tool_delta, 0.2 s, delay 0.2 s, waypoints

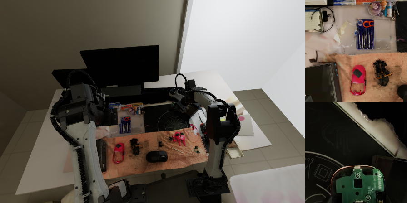R 156 739 540, -39 87 29, 62 2 79, 54. L -224 505 300, -5 89 46, 100 1 9, 94. Camera 804, -1 79 62, 100 2 0

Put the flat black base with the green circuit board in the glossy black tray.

R502556504489501519490 L500500500
